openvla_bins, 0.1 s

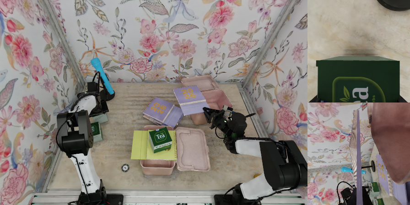R 266 37 882, -54 -57 62, 3 72 69, 5. L -324 53 999, -18 30 94, 92 -28 26, 67. Camera 886, 0 -63 -78

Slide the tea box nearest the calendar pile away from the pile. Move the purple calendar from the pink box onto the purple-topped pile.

110 129 129 124 133 131 0 121 134 133 128 128 126 173
